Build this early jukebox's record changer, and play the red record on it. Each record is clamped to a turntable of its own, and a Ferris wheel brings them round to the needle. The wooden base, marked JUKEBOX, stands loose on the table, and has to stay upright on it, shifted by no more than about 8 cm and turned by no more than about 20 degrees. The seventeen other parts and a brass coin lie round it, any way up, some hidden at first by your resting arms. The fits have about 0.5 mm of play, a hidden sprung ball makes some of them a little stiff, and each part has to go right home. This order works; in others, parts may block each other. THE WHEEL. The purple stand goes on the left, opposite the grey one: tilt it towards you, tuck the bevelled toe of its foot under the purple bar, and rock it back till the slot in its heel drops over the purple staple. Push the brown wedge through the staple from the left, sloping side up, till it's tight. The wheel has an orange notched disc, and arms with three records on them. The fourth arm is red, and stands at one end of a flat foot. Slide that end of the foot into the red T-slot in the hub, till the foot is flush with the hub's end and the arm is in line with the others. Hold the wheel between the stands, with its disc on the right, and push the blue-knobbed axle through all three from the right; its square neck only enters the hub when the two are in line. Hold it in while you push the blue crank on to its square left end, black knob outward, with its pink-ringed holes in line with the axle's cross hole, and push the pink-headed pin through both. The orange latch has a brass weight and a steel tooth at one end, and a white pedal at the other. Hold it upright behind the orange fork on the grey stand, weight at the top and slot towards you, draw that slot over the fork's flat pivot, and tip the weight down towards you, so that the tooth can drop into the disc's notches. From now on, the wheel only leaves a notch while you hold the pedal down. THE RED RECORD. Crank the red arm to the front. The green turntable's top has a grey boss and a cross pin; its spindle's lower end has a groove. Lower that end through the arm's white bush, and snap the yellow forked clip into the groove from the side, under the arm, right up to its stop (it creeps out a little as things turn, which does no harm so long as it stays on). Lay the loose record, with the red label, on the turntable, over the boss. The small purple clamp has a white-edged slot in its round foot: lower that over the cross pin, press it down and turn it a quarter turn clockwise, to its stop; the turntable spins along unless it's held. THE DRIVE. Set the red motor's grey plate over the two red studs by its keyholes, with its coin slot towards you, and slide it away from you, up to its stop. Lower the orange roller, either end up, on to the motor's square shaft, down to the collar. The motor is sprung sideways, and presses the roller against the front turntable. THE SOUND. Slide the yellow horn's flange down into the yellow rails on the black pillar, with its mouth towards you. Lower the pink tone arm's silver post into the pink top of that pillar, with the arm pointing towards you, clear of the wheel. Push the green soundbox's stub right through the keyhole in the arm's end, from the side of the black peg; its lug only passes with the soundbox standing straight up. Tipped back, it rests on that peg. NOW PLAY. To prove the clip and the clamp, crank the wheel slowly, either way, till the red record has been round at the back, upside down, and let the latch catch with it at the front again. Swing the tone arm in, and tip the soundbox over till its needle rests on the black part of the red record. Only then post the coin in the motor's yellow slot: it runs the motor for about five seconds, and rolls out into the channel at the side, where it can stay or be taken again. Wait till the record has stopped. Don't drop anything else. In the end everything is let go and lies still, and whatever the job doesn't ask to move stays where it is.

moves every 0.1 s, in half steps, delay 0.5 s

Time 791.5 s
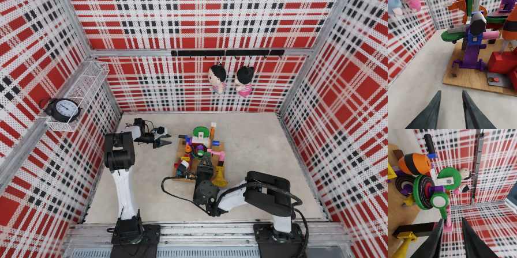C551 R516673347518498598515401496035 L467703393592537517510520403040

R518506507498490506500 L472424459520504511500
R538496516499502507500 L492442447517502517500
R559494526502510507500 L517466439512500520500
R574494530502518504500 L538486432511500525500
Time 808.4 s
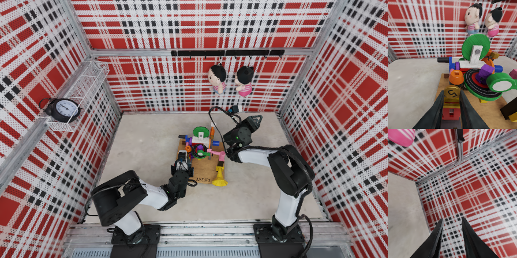C551 R578649383581495559521410463035 L489686357510513599599501490029

L498510499
L498510499
L498510499
L500508497
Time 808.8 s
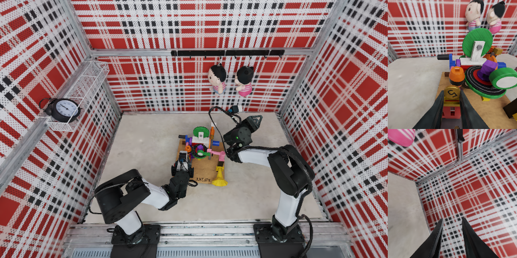C551 R578649383581495559521410463035 L489688357509514599600503491029

L500506497
L498504499
L498504499
L498504499
L498504499
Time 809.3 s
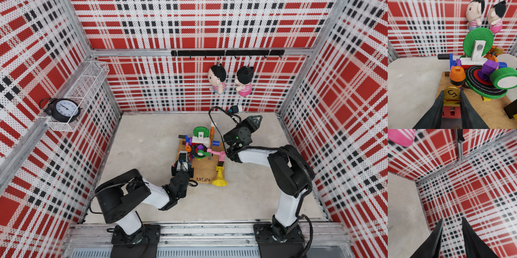C551 R578649383581495559521410463035 L489688357508514599600502491029

L500504500
hold
hold
L500504500
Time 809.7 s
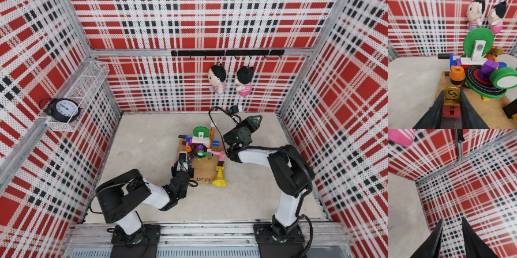C551 R578649383581495559521410463035 L489688356508514599600501492029

L500506500
L500506500
L500504500
L500504500
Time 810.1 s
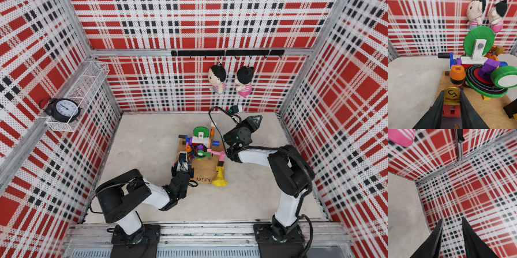C551 R578649383581495559521410463035 L489689356508515599600502492029

L498506499
L498504499
hold
L498502499
